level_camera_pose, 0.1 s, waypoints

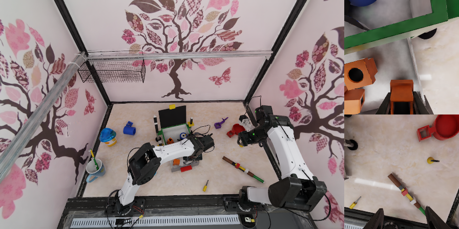R 373 680 385, -10 97 22, 97 5 24, 61. L 104 819 361, 1 97 26, 100 -1 0, 25. Camera 888, -1 77 64, 100 1 0
R593670346490597522597505524061 L526705340501597526600499500025

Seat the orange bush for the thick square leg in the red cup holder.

R582665346464592517592533519062 L525694340500597526600500501000
